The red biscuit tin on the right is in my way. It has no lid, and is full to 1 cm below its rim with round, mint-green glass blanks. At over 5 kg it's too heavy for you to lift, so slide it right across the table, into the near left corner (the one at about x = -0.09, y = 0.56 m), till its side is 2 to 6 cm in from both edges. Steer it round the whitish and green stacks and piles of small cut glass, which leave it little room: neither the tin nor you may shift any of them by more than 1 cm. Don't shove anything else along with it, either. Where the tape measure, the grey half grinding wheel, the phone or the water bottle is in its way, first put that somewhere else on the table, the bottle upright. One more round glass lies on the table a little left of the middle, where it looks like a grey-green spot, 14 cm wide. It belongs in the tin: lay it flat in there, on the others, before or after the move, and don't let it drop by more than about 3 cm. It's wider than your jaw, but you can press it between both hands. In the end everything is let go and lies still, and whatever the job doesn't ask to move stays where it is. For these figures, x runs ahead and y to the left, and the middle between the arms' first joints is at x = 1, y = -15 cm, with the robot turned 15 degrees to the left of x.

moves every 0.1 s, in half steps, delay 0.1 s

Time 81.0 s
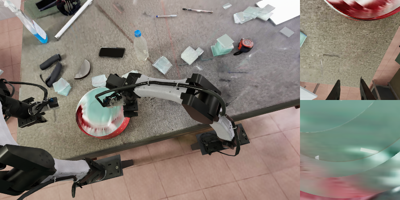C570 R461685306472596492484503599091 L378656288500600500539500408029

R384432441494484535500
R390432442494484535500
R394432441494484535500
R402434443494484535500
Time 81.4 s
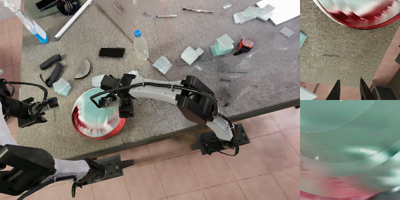C570 R456685306471595493483503599091 L378656288500600500539500408029

R404434443494484535500
R402434443492484533500
R404436443492484533500
R404436443494484535500
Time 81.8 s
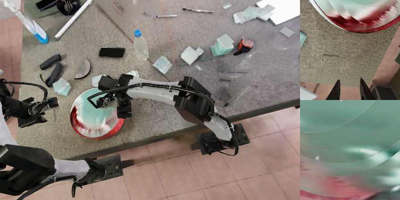C570 R454684305472596492484503599091 L378656288500600500539500408029

R406436443494484535500
R410436444494484535500
R412436444494484535500
R416436445494484535500
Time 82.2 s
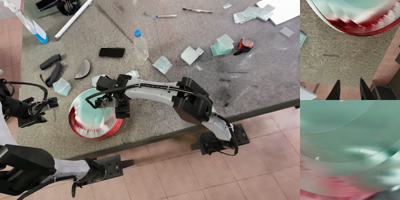C570 R453684305471595492484503599091 L378656288500600500539500408029

R416436445494484534500
R416438445494484534500
R416436445494484535500
R416436445494484535500
R418438445494484534500
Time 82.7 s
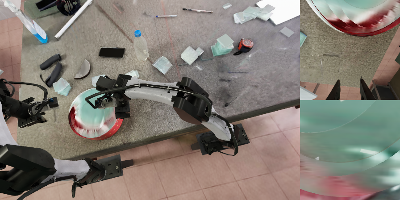C570 R453684305471595492484503599091 L378656288500600500539500408029

R438452457496488526500 L500500500500500500540
R456464470497492518500 L500500500500500500540
R476478484498496510500 L500500500500500500540
R495492495501498504500 L500500500500500500522
